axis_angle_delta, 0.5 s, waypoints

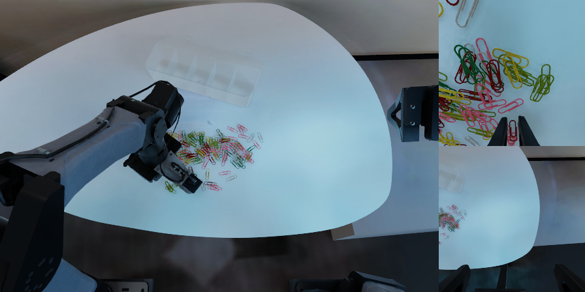R 270 -293 301, 47 -1 -88, 2 -100 2, 92. L 278 141 13, -1 1 -100, -80 60 1, 14. Camera 60 6 695, 37 0 -93, 0 -100 0

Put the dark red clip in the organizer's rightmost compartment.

right position: 0.0 0.0 0.0
left position: -0.4 0.2 -0.8; rotation: 0.49 0.87 -0.01 2.0; gripper: 1.5
